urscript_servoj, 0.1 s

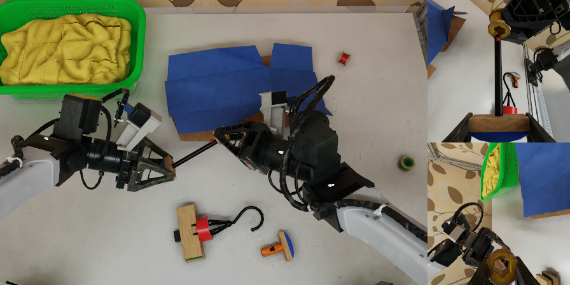R joints 29 79 38 18 -31 67, 309 -41 175, 45 83 -33, 1 -37 -93, 28. L joints -16 92 49 -16 67 19, 265 67 134, -7 -94 -34, -79 -15 59, 57. Camera 14 -27 834, 40 1 -92, 0 -100 -1
servoj([0.4994, 1.3803, 0.6717, 0.3192, -0.5339, 1.1719]) # right
rq_move(179) # right
servoj([-0.2823, 1.6144, 0.8571, -0.2841, 1.1762, 0.3360]) # left
rq_move(100) # left

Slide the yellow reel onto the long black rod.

servoj([0.5462, 1.4129, 0.6688, 0.3453, -0.5338, 1.1838]) # right
rq_move(254) # right
servoj([-0.2919, 1.6161, 0.8595, -0.2829, 1.1767, 0.3423]) # left
rq_move(211) # left
